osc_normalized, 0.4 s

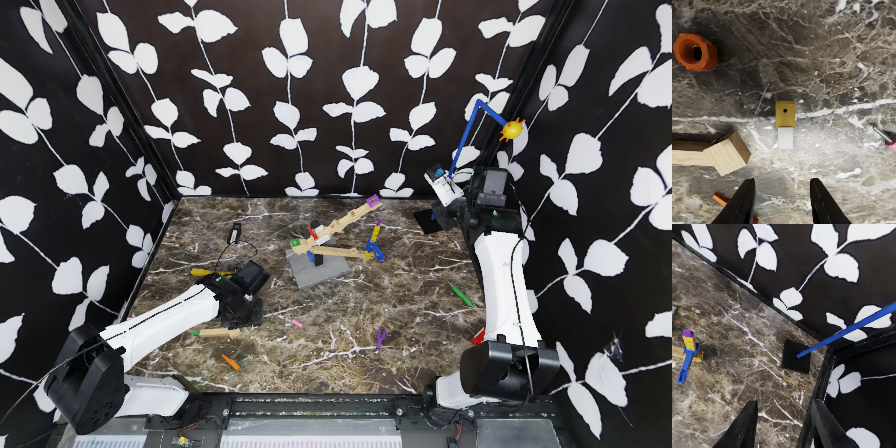R 422 -324 326, 79 12 -60, 42 -82 38, 39. L 212 183 70, 16 2 -99, 13 -99 0, 39. Camera -118 -48 892, 64 -1 -77, 0 -100 1

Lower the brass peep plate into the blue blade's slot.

[0.000, 0.000, 0.000, 0.000, 0.000, 0.000, 0.15, 0.078, -0.033, -0.110, -0.025, -0.187, 0.035, 0.18]
